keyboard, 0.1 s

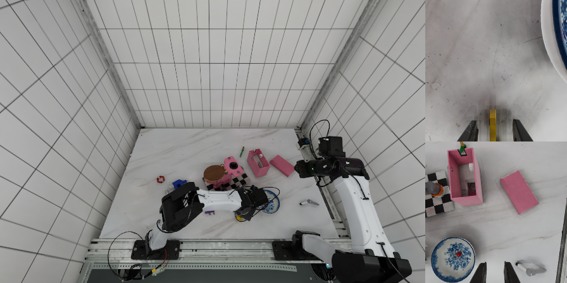R 364 632 385, -10 85 52, 98 1 18, 19. L 146 859 284, 16 97 21, 81 -1 -58, 35. Camera 882, 0 76 64, 100 0 0

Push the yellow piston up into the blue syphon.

L> x1
